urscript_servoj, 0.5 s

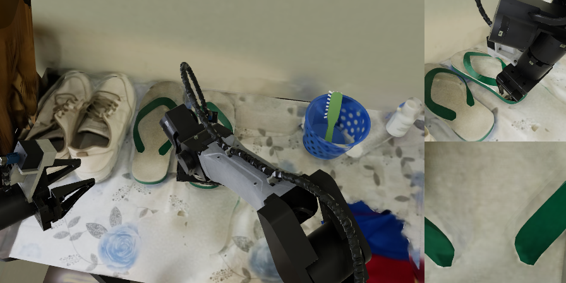R joints 43 130 97 -42 14 38, 383 1 18, 35 1 -94, 6 -100 2, 75. L joints -4 38 20 -2 37 11, 252 190 202, 71 -65 -27, -67 -74 2, 44. Camera -8 -74 799, 51 9 -85, 16 -99 0
servoj([0.7591, 2.2688, 1.6922, -0.7260, 0.2407, 0.6662]) # right
rq_move(51) # right
servoj([-0.0706, 0.6583, 0.3487, -0.0264, 0.6464, 0.1887]) # left
rq_move(134) # left

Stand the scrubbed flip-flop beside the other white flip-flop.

servoj([0.7607, 2.2579, 1.6632, -0.7112, 0.2409, 0.6469]) # right
rq_move(0) # right
rq_move(131) # left
